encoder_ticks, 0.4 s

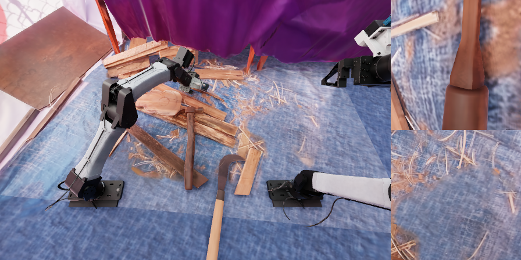R joints -12 76 98 -84 -6 -11, 275 -427 307, 47 1 -88, 0 -100 -1, 95. L joints -34 155 141 -43 11 83, 513 -1 28, 33 -46 -82, -76 39 -52, 56. Camera -34 1 616, 44 0 -90, 0 -100 0
1910,2917,3161,1094,1979,1927,95,1659,3811,3650,1560,2177,2997,56

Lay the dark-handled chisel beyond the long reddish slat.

1910,2917,3161,1094,1979,1927,95,1659,3716,3571,1575,2171,2994,57
